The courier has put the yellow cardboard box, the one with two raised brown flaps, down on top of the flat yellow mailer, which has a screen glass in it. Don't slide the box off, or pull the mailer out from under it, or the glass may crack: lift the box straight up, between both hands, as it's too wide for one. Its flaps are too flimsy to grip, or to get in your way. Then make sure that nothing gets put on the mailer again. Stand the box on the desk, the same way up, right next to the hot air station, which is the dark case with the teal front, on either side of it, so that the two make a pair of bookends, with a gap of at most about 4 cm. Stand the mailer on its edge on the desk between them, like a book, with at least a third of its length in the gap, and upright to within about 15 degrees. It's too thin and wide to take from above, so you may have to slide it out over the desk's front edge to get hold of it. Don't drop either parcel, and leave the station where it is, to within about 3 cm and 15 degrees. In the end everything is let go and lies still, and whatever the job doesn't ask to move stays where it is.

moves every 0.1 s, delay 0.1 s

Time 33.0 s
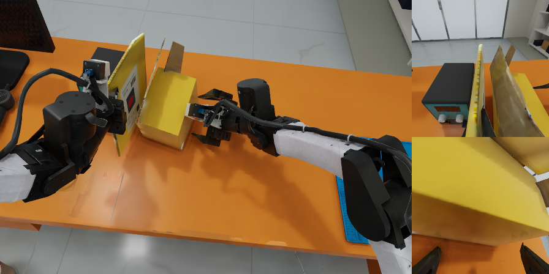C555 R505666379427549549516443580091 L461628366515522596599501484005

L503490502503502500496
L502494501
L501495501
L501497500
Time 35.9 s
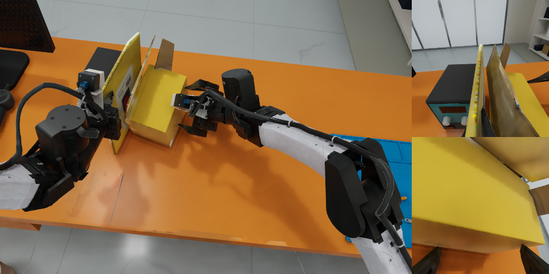C555 R496664385426547548516442580091 L457632366516514598599504484005

R486509489
R486509489
R488508490
R491506492
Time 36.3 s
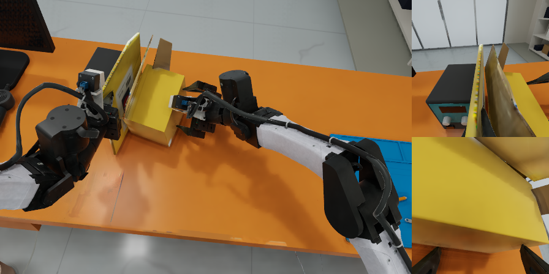C555 R494665383426547548515442580091 L457633366516514598599504484005

R495502496
hold
hold
hold
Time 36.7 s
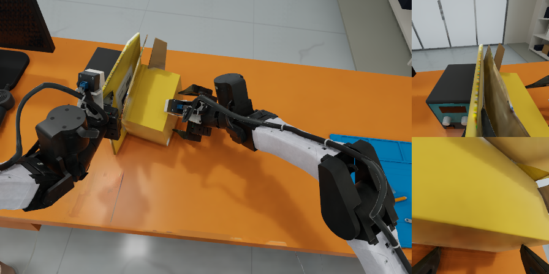C555 R492666382425548547514443581091 L457633366516514598599504484005

L500502500
L500504500
R505490502500501499500 L500502500499500500516
R509480503 L500500500499500500516
R520471503 L500494500499500500532
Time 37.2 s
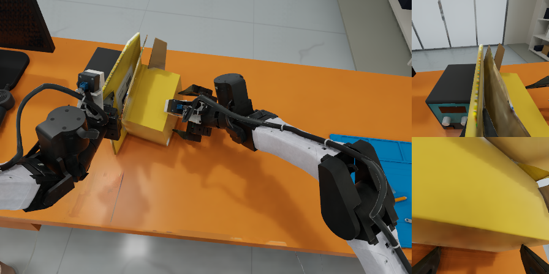C555 R492667381426549546513444582091 L457633366516514598599504484013

R530458505503502500500 L500489500499500500521
R538451497504503501500 L498485487499500500514
R545445491505503501500 L496477476500500498505
R543449493506504502500 L496474472
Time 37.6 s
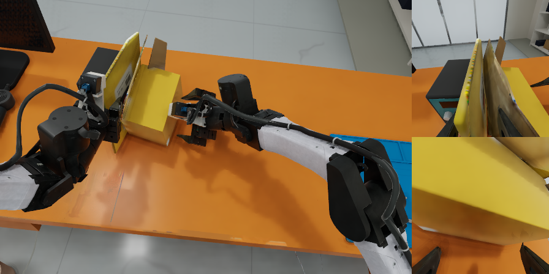C555 R496665377426552542511447584091 L456634365515518597599506484043

R540454488506503501500 L496479469500500497505
R538462480504503500500 L495487467497500499505
R538466476503503500500 L493489466497499499500
R539463476504503501500 L488481467497498498506
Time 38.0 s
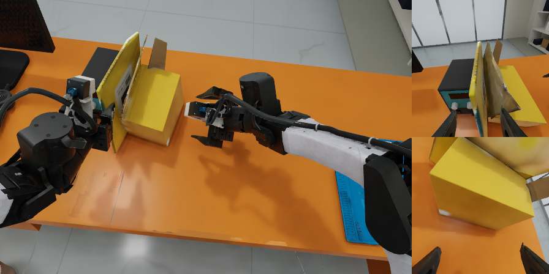C555 R505657370425551543511446583091 L454629356517519597598506482049

R539461477505503501500 L482480468495498498506
R538463478505503500500 L480478471495498497500
R531469486505503500500 L486481479497498496500
R523477495504504500500 L487485483497499497506
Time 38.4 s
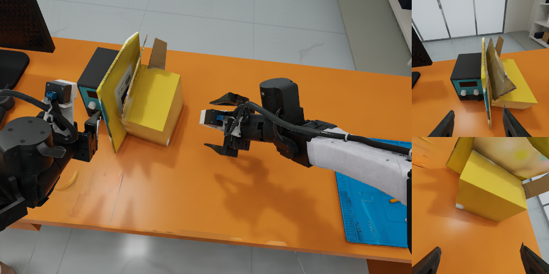C555 R512650361425550543511445583091 L449624347516525595598506482054

R519484501503504500500 L487489485496499498506
R518488502503504499500 L488485486497499498500
R518487503503504500500 L489482489498499497500
R517486504503504500500 L491482492499499496500
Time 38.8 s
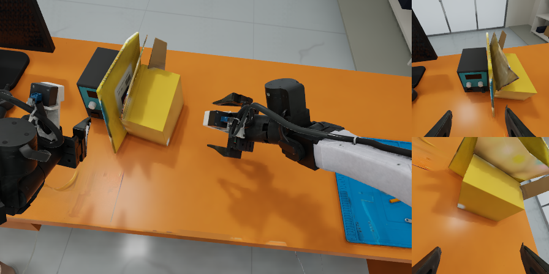C555 R513648359425550543511445583091 L445624342514532594598508483060

R517485504503504500500 L493480494500500495500
R514485504503503500500 L495477495501500495500
R509490502503502500500 L495477495501500495500
R504498501 L496476495501500495500
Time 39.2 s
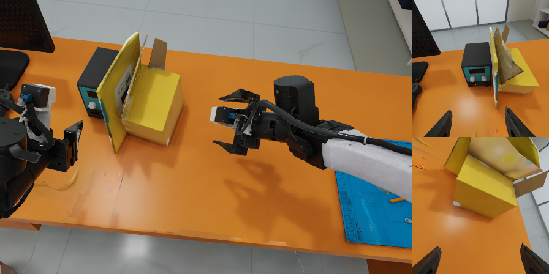C555 R517644360425548546514443581091 L442623340514535593598508483060

R502504500 L496477496501499495500
R501504501 L498478498502499495500
R501503501 L499480499502499495500
R500502501 L499482499502500496500
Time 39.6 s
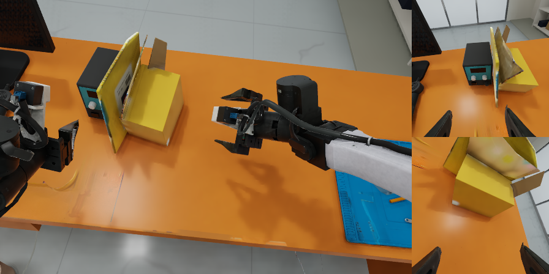C555 R518644360426548547514442581091 L441622339514537592598507482060

R500502501 L500482499503500496500
R500502501 L500481499503500496500
L500482499503499496500
L500485499502499496500
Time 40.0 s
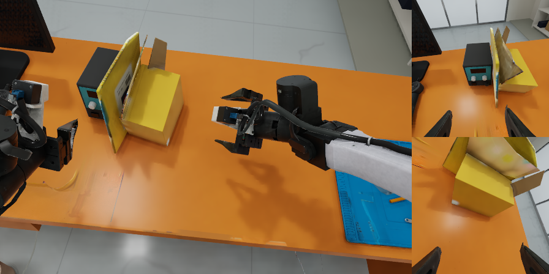C555 R518644360426548547514442580091 L441620339514536592598506482060

R500502500 L500491499
R500502500 L500497500
R500502500
R500502500
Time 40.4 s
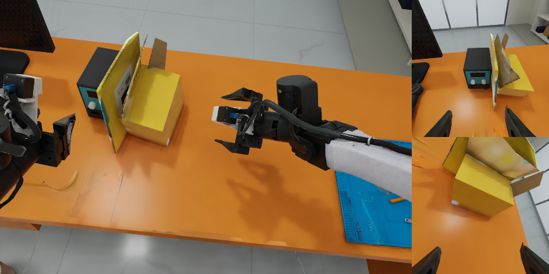C555 R518644360426548547514442580091 L441617339515534593599503483060

R500502500
hold
R500502500
R500502500
hold
hold
R500502500
hold
R500502500
hold
hold
hold
R500502500
hold
R499502500
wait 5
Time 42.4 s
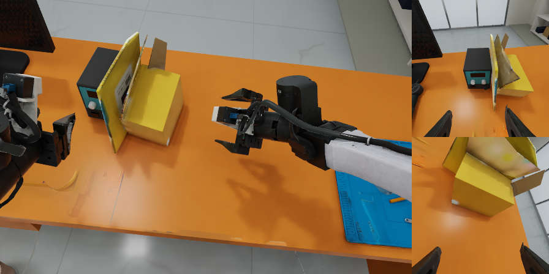C555 R518644360426548547514442581091 L441617339515534593599503483060

hold
hold
hold
hold
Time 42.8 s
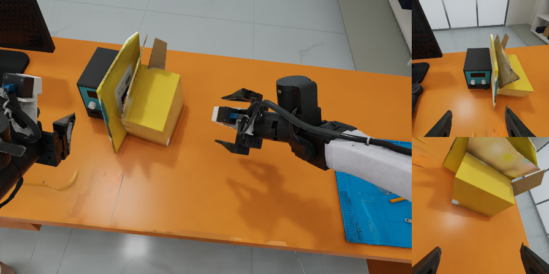C555 R518645360426548547514442581091 L441617339515534593599503483060

done
